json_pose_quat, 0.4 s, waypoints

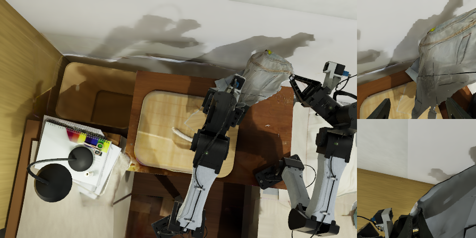R 285 -270 432, 93 36 1, 9 -21 -97, 9. L 323 -93 392, 44 -62 -65, -79 -61 4, 75. Camera 208 132 1248, 14 -7 -99, -43 -90 0
{"right": {"position": [0.285, -0.270, 0.432], "rotation": [0.535, -0.624, 0.327, -0.467], "gripper": 0.009}, "left": {"position": [0.323, -0.093, 0.392], "rotation": [0.200, 0.818, -0.396, 0.365], "gripper": 0.075}}

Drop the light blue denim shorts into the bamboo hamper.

{"right": {"position": [0.290, -0.261, 0.418], "rotation": [0.544, -0.629, 0.326, -0.450], "gripper": 0.000}, "left": {"position": [0.286, -0.126, 0.420], "rotation": [0.234, 0.769, -0.456, 0.381], "gripper": 0.076}}
